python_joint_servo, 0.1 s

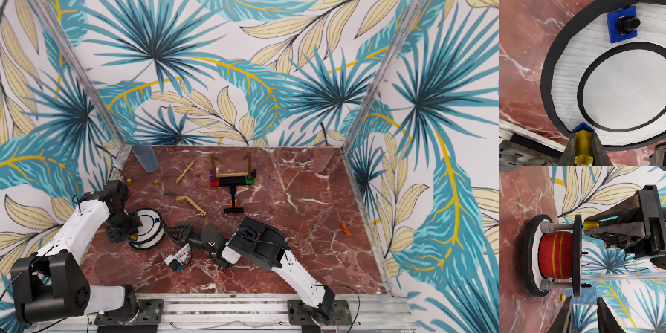R joints 62 137 62 75 -13 -91, 239 217 91, 27 96 0, 0 0 100, 26. L joints 8 79 55 -66 1 -28, 216 333 105, -1 -1 -100, 58 -81 0, 15. Camera -110 -60 911, 63 -2 -78, 0 -100 2
right.servo_j([1.073, 2.387, 1.086, 1.306, -0.219, -1.589])
right.gripper.move(0.026)
left.servo_j([0.135, 1.375, 0.965, -1.159, 0.012, -0.481])
left.gripper.move(0.015)

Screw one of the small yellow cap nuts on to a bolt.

left.servo_j([0.129, 1.381, 0.933, -1.123, 0.003, 0.186])
left.gripper.move(0.000)
